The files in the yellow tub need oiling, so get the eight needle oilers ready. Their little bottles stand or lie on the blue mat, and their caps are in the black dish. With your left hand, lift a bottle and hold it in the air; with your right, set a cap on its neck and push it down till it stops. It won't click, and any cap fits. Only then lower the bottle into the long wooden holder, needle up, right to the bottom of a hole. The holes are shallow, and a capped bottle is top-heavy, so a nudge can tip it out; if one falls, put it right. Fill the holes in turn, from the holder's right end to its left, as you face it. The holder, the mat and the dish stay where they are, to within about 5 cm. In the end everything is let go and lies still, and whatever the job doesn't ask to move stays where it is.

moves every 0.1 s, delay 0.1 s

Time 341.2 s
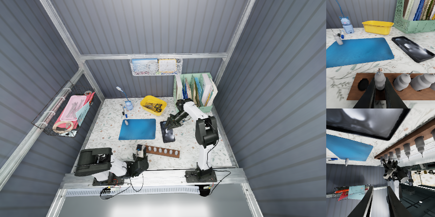C551 R504684353431563466543498410027 L463714330516532593599499483019

L503504499499501503500
L504503500
L504502500
L503501500
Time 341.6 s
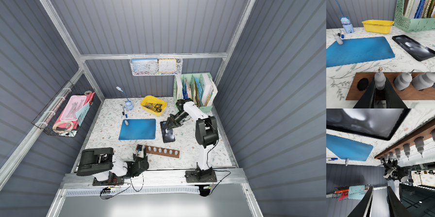C551 R504684353431564466543498410027 L463715330516533593599501483019

L503500500
L503500500
L503500500
L503500500
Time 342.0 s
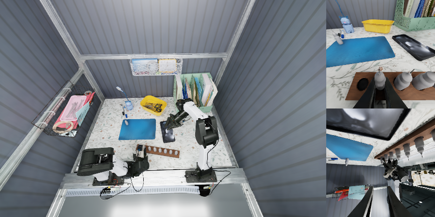C551 R504684353431564466543499410027 L463715330515533593599501483019

L502500500
L502500500
L502500499
L502500499
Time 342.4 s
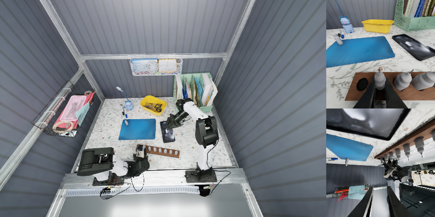C551 R504684353431564466543499410027 L463715330515533593599502483019

hold
L501500500499501499515
L501500500500500499515
L501500500500500499510
hold
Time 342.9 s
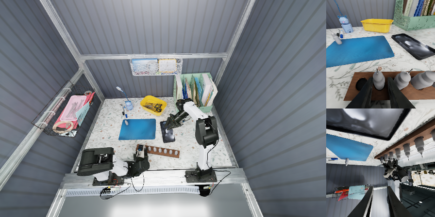C551 R504684353431564466543499410027 L464715330516534593598502482033

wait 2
L500498499
L499497497500501499500
L499496493500503498500
L497494491501504498500
L493494487500505498500
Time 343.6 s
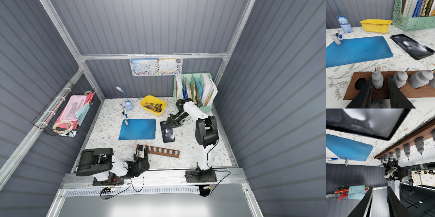C551 R504684353431564466543499410027 L464714329518534592598501481033

L490494485500506499500
L490492484500507498500
L489493483500507499500
L486493485500506502508
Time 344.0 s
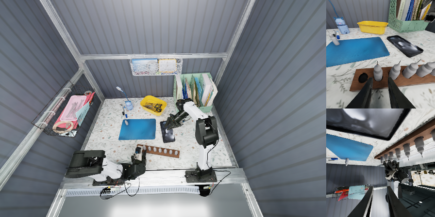C551 R504684353431564466543499410027 L463711324526532591596497473033

L484491486500505505508
L479489492500502506500
L474489497500499507500
L471488506501495508500
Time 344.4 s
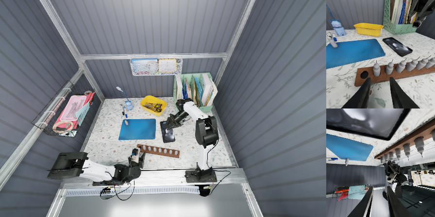C551 R504684353431564466543499410027 L462705320534532589594494466041

L472487512501492508500
L469483527501484505500
L467478540501477502500
L466481549501473501500
